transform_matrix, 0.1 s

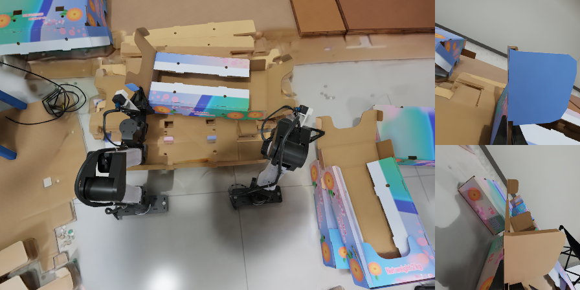R 202 -490 150, 1 -100 0, -56 -1 83, 3. L 388 192 232, 98 -7 16, -13 -90 41, 3. Camera -151 -29 1017, 36 -6 -93, -8 -100 3
right matrix: 0.832 -0.555 0.014 0.202 0.009 -0.011 -1.000 -0.490 0.555 0.832 -0.004 0.150; gripper: 0.003
left matrix: -0.114 -0.134 0.984 0.388 0.427 -0.901 -0.073 0.192 0.897 0.412 0.160 0.232; gripper: 0.003

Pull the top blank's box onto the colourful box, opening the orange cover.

right matrix: 0.855 -0.518 0.004 0.195 -0.009 -0.024 -1.000 -0.487 0.518 0.855 -0.025 0.135; gripper: 0.000
left matrix: -0.113 -0.133 0.985 0.388 0.426 -0.902 -0.073 0.192 0.898 0.411 0.158 0.232; gripper: 0.000
